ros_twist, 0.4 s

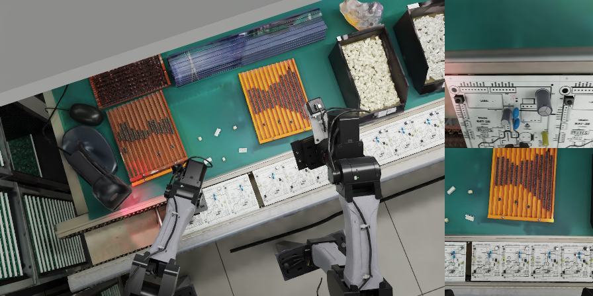R 280 -277 316, 46 -2 -89, 1 -100 2, 92. L 248 69 32, -4 6 -100, -4 -100 -6, 6. Camera 149 -5 1337, 18 -6 -98, -33 -94 0

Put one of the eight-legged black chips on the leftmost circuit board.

right_twist: {linear: {x: 0.000, y: 0.000, z: 0.000}, angular: {x: 0.00, y: 0.00, z: 0.00}}
right_gripper: {position: 0.092}
left_twist: {linear: {x: -0.004, y: -0.002, z: -0.029}, angular: {x: 0.02, y: -0.01, z: 0.00}}
left_gripper: {position: 0.000}
